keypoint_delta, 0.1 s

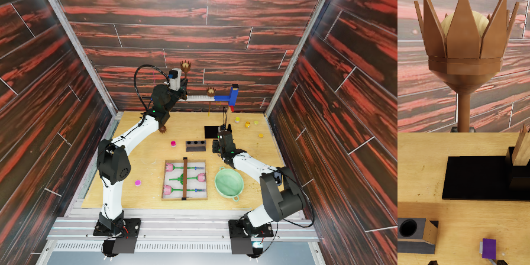R 128 732 518, -12 62 77, 99 7 10, 43. L -55 442 682, 47 -19 86, 88 0 -48, 7. Camera 859, 2 78 63, 100 -2 0

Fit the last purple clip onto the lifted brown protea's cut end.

R508529488524542471534533458 L496477490494490502507490495
